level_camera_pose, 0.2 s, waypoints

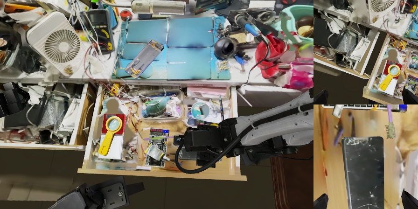R 61 743 87, -26 96 1, 9 2 100, 91. L -413 400 160, -14 88 45, 96 1 28, 92. Camera 702, -12 94 32, 99 13 0
R515686272474596501509502600091 L397600290486588545596501528092

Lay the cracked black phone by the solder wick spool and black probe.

R517689271475597502508500600092
